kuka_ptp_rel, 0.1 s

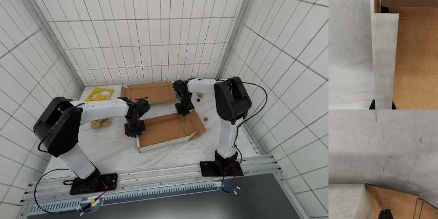R joints 28 109 78 -59 1 14, 327 -176 44, 2 -1 -100, 14 -99 1, 0. L joints -43 97 62 -56 0 -52, 211 110 43, 0 1 -100, 15 -99 -1, 8. Camera -164 -1 675, 66 -7 -75, -11 -99 0

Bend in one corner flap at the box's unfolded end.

R: PTP_REL {A1 0.29, A2 -1.30, A3 1.18, A4 -2.33, A5 -0.06, A6 0.18}
L: PTP_REL {A1 0.00, A2 0.05, A3 -0.08, A4 0.13, A5 0.00, A6 0.00}
L: GRIP(0.0)
